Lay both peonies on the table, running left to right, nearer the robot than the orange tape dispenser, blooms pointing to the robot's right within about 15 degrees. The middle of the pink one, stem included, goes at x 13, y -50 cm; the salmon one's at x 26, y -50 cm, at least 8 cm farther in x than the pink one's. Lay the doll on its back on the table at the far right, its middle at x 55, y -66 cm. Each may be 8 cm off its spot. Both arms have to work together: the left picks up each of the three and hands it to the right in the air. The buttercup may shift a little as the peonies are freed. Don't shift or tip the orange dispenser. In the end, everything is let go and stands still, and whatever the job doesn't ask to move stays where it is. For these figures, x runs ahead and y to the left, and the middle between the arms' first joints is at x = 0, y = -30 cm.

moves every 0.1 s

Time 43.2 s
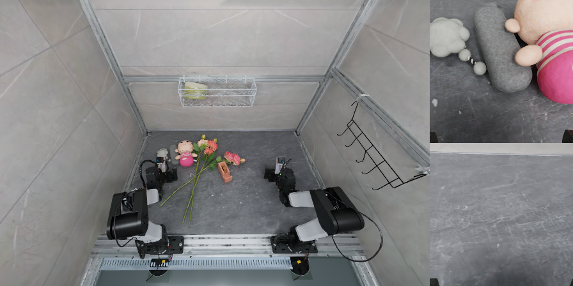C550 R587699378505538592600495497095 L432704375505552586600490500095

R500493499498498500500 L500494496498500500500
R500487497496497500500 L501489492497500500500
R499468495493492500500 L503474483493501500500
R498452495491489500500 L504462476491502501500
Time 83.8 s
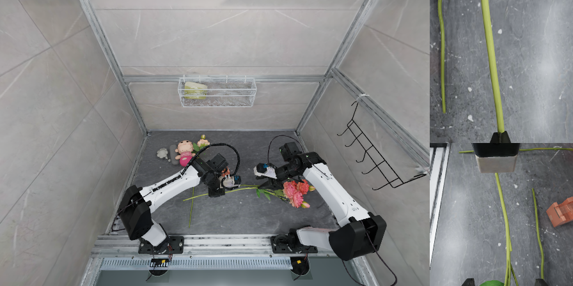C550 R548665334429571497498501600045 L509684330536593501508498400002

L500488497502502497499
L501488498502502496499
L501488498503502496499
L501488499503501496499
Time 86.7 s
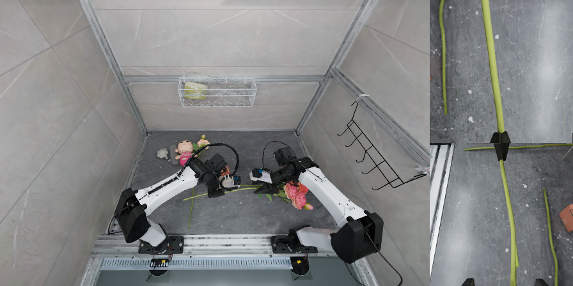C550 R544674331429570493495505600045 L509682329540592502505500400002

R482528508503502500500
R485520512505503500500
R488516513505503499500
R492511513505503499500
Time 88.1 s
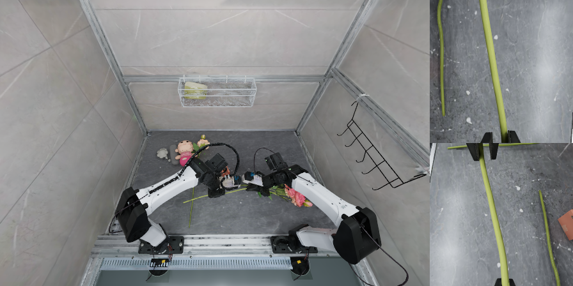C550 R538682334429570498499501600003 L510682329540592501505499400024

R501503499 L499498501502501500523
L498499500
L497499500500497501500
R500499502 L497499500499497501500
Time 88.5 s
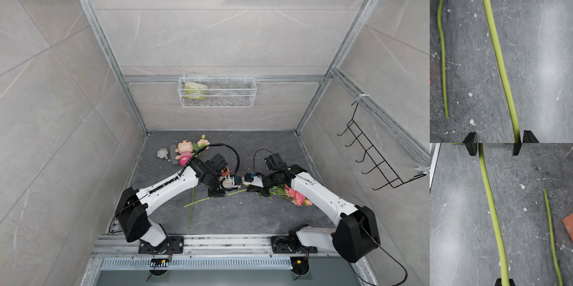C550 R538682333429570496495501600003 L510682329540592501503500400036

R500499502 L495489500499497501500
R500499502 L494480500499497501500
R511504499 L487472503499492501500
R522509495 L478470505498488501500
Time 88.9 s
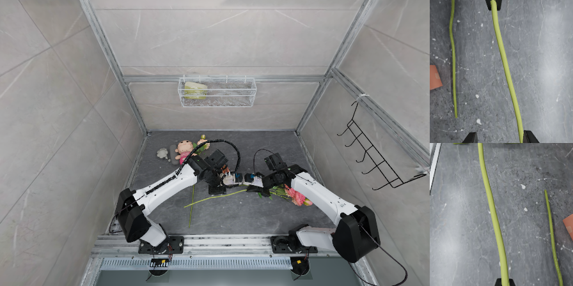C550 R539683333429570496495501600003 L511675331542590504503503400036

R540518487 L466484512497478501509
R552522481 L459496518496470501509
R557524476 L456508521496465500512
R556525473501497500498 L456518523495462500507
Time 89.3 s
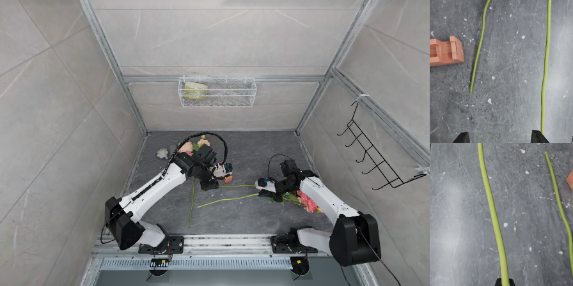C550 R556691330429571500502502600003 L500670336543589514527503404050

R543530474502495501498 L459519526497461499510
R531535477502493501498 L461516529498460498507
R515542483501493501498 L462514530500460497510
R506546490501494500498 L461514531501460497507
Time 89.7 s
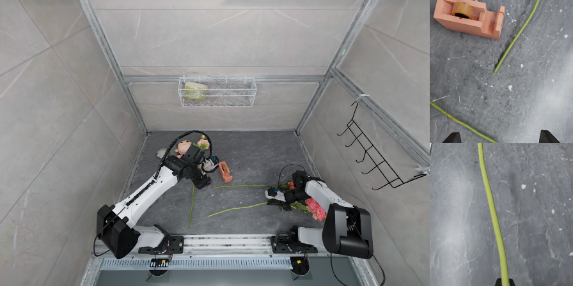C550 R566703324428570496499504600003 L489674344537589528558502418062

R503542497503496499498 L461515531501459497510
R503538504504498499498 L460514531502459497507
R504528507505500498498 L460514531502459497510
R504521507504501498498 L459513531503459497507
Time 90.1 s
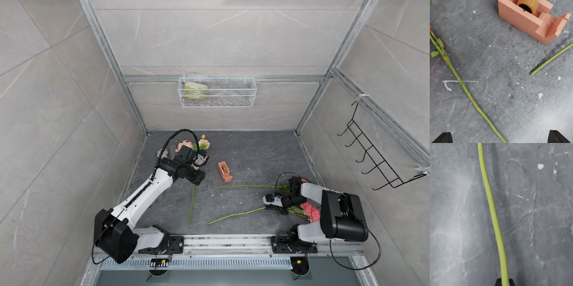C550 R566713322428569494496504600003 L479677352529587540580501440073

R503513505504501498538 L458513531503459498511
R503509503502501499538 L457513530504458498507
R503506500500501499525 L456515530504458499510
R502504499 L455518530503458499507
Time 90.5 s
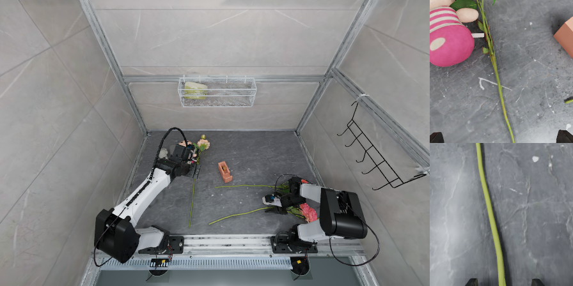C550 R566716324429570497495499600040 L467679362512584553597501475088

R502502498 L458523531502461499509
R503500497 L461527532502464500505
R506493497 L470534533501473500500
R510485497 L478539534501481500500
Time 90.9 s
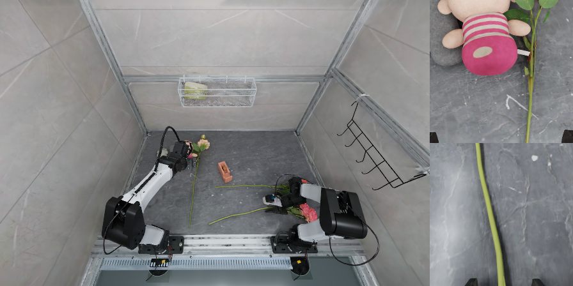C550 R567715324428570498496499600040 L459685372498583555600501501095

R510470500498501495500 L484536528501487500500
R508458503498500490500 L488530522501490500500
R503449503497500484500 L490520514501492500500
R498446501493502480500 L490516510501493500500
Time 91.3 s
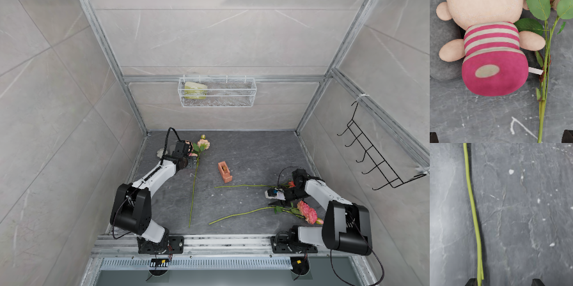C550 R568701330435576502493491599040 L458692379496583556600501505095

R498458496490504481500 L490513505500493501500
R502470494489507483500 L490512502499493501500
R506486491488508487500 L490513499498494501500
R507492492491507489500 L490512498498494501500
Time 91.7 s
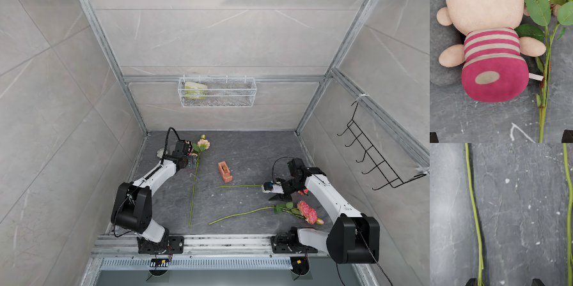C550 R566691330445583499493496600040 L458692380496582557600501506095

R507496494494505492500 L490512498498494501500
R506498496496504494500 L490512498498493501500
R506498498497504496500 L490512497498494501500
R505497499498503496500 L490513497498494501500
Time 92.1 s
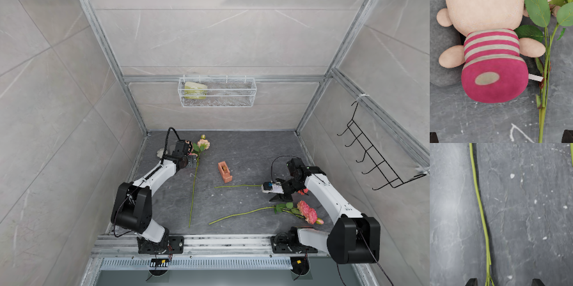C550 R567691329447585497495500600040 L458692380496582558600500506095

R504497500499503497500 L490513497498494501500
R504497500499503497500 L490513497497493501500
R504498500499502497500 L490513496497493501500
R504498500499502497500 L490513496497494501500
R504498500499502497500 L490513496497494501500
R504498500499502497500 L490513496497494501500
R504498500499502497500 L490513496497494501500
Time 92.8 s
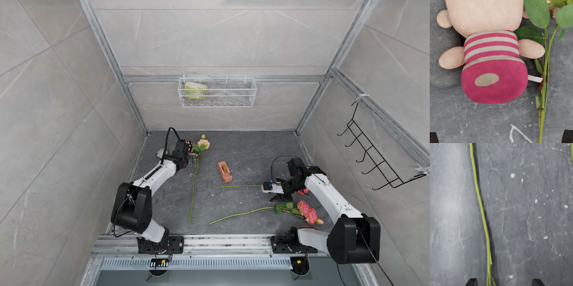C550 R567691329447585497496500600040 L458691381496581558600500506095

R504498500499502497500 L490513496497494501500
R503498500500502497500 L491513496497494501500
R502499500 L493511497498495501500
L496506498499497501500
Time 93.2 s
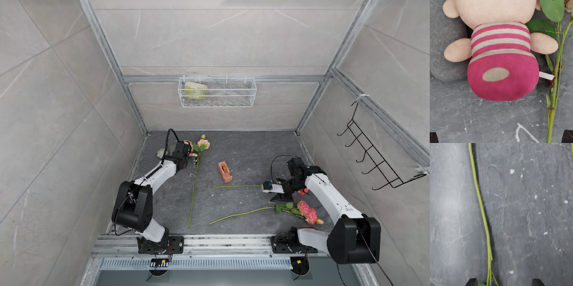C550 R568691329449586497497501600040 L456694380493583556600501510095

L498502499
hold
hold
hold
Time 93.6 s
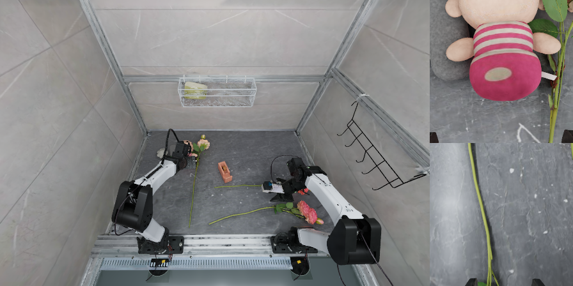C550 R568691329450586498497501600040 L455694380492583556599502511095

hold
hold
hold
hold
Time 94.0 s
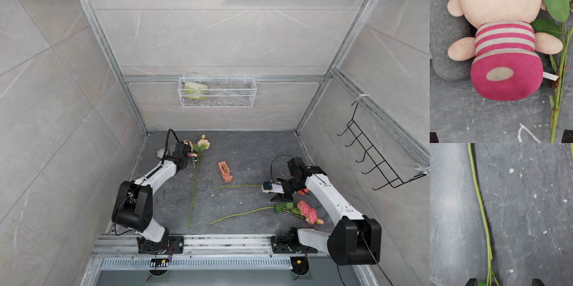C550 R568690329450586498497501600040 L455695379492583556599502512095

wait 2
L502504504500499500500
L504509507
L506516513500497500500
L507519517501496499500
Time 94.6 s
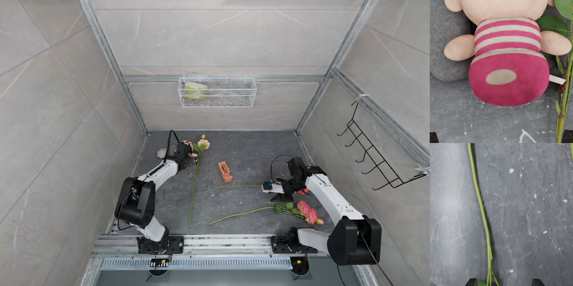C550 R568690329450586498497501600040 L455699381490584554599503514095

L505519520502497499500
L504516522503498499500
L502513524504499499500
L501513525504500499500
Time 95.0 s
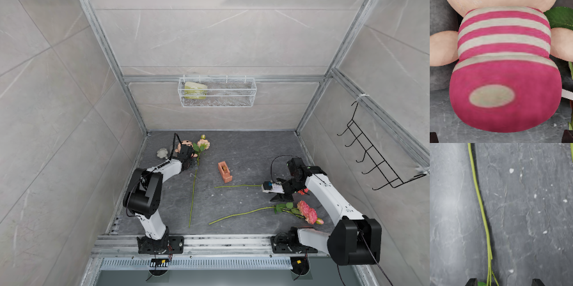C550 R568690329450586498497501600040 L456709385489585552599503516095

L500512525504500499500
L499511526504500499500
L499506525505500499500
L500503523505501499500
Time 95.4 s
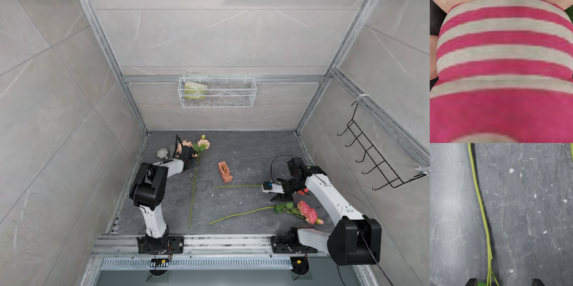C550 R568690329450586498497501600040 L455715388488585551598503517095

L501499519505501499500
L501496517504502499500
L501494514504502499500
L501492512503502499500
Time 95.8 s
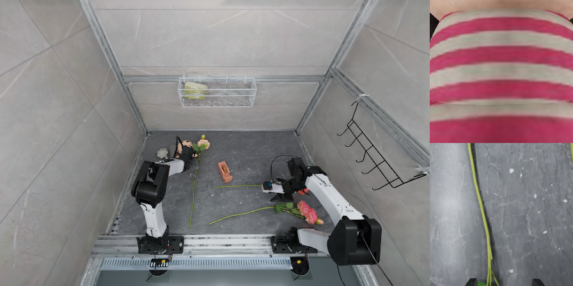C550 R568690329450586498497501600040 L455717391488584553598503517095

L501492511503502499460
L501493509502502499460
L501493509502502499460
L501493509502501499460
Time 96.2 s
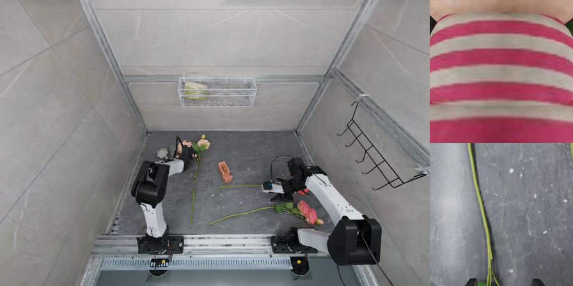C550 R568690329450586498497501600040 L455717391488584554598503517084

L501493509502501499460
R496495504500502502500 L501491509
R492490507500504503500 L501488509
R482478517500509507500 L501477508
